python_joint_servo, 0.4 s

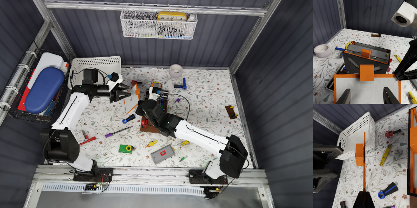R joints 56 90 70 -8 20 55, 312 59 246, 74 50 -44, 13 -75 -64, 3. L joints -4 93 78 -36 66 46, 366 126 266, 19 -94 -29, -97 -22 5, 42. Camera -100 -15 981, 48 -1 -88, 2 -100 2
right.servo_j([0.973, 1.565, 1.226, -0.143, 0.346, 0.965])
right.gripper.move(0.003)
left.servo_j([-0.072, 1.624, 1.365, -0.634, 1.154, 0.801])
left.gripper.move(0.042)

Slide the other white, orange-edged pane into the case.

right.gripper.move(0.000)
left.servo_j([-0.059, 1.617, 1.367, -0.651, 1.169, 0.796])
